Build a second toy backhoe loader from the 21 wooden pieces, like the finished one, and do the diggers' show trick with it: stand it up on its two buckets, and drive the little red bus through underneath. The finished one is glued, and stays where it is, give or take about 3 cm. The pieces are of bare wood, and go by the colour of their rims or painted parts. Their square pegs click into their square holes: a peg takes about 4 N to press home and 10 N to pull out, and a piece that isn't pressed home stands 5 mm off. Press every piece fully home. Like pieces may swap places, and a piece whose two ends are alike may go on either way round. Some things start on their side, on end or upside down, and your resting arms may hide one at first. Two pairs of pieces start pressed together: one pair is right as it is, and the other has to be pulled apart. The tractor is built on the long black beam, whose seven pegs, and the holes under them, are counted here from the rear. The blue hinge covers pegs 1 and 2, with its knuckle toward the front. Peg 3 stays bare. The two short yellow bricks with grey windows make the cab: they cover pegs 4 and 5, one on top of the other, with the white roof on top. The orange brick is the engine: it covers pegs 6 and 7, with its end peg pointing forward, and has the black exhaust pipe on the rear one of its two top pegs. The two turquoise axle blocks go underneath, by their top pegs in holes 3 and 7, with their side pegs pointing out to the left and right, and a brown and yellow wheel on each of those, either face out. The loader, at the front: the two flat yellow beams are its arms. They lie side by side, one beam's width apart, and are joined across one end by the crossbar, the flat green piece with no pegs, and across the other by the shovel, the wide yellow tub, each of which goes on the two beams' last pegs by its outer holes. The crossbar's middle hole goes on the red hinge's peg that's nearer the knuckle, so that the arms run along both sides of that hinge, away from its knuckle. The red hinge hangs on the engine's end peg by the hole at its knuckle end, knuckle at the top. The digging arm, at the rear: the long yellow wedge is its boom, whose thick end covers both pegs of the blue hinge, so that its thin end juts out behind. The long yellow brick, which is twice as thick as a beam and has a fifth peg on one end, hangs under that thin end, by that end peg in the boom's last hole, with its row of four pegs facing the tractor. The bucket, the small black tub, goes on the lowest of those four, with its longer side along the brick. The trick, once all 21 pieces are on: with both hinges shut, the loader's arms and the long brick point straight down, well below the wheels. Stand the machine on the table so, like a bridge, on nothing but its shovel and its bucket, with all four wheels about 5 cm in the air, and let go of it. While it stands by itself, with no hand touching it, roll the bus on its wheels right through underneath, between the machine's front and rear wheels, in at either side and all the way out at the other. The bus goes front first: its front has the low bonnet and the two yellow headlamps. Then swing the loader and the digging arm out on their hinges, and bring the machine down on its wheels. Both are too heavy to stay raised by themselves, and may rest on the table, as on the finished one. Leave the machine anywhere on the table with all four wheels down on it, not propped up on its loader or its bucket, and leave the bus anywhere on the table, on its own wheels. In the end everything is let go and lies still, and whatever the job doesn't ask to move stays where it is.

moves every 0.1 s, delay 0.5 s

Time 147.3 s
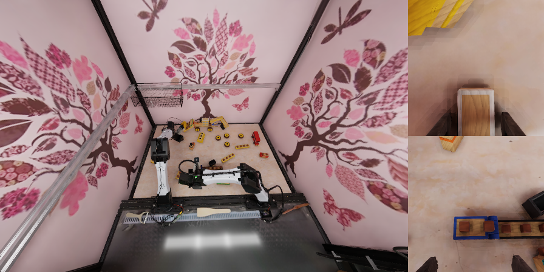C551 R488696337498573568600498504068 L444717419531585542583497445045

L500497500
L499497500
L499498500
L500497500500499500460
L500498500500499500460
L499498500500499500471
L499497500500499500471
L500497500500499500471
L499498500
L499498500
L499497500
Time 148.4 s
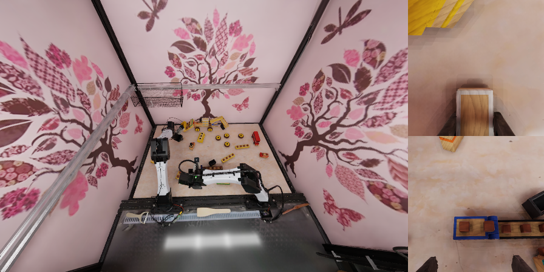C551 R488696337498573568600498504068 L444717419531585542584497445031

L499498500
L499498500
L499498500
L499498500
L499498500
L500498500
L500498500
L499498500
L499498500
L500498500
R499499503494498501500 L500487500
R498497505488496501500 L499476500
R494492506476490504500 L499462499
R491485507467484507500 L499451497
R485479505460474514500 L501451479500499501490
R478477498457466519500 L502451462500498501490
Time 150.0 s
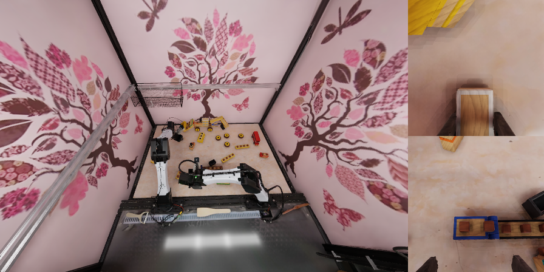C551 R488696337498573568600498504068 L444716419531585542584496446031

R473479492460457527500 L504459436500496501490
R467479489465451534500 L505469422500495502490
R471477488473448542500 L505479416501493502490
R475475489480447548500 L503483420503493502490
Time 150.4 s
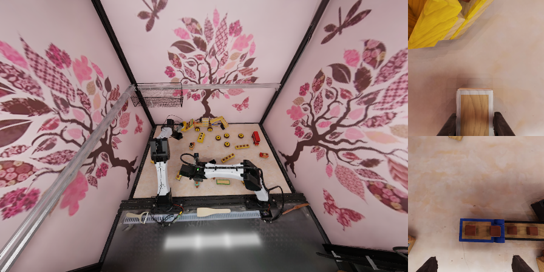C551 R486694342489587548599506512068 L444709420531585542584496446031

R483477490489450552500 L502485423504492502490
R487476493495452555500 L502487424505492503490
R489488492500464545500 L502489423504491503490
R489499493502474534500 L502492421503491502490
